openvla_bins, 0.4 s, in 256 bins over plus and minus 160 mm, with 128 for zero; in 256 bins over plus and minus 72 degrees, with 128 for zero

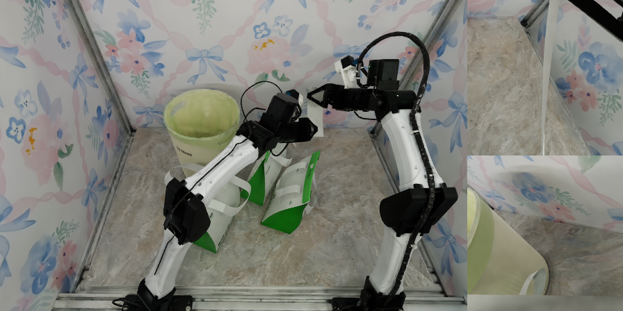R 264 -179 813, -65 -20 73, 75 -4 66, 87. L 232 -79 806, 76 -11 64, 64 -2 -76, 26. Camera 899, 0 -64 -77

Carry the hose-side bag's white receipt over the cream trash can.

128 128 128 128 128 128 233 129 128 128 128 127 128 0
